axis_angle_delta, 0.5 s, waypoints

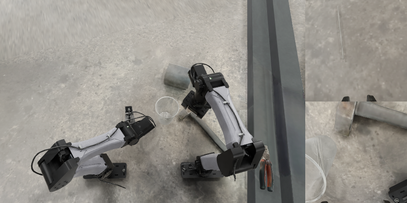R 223 -170 212, 6 4 -100, -63 -77 -7, 55. L 197 121 82, 55 17 -82, 15 -98 -11, 19. Camera -123 17 952, 47 -1 -88, -1 -100 1

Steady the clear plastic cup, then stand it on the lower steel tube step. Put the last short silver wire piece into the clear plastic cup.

right position: 0.3 3.9 0.4; rotation: 0.22 0.12 -0.97 6.5; gripper: 5.4
left position: 1.3 1.7 0.1; rotation: -0.17 -0.91 0.38 15.9; gripper: 1.9
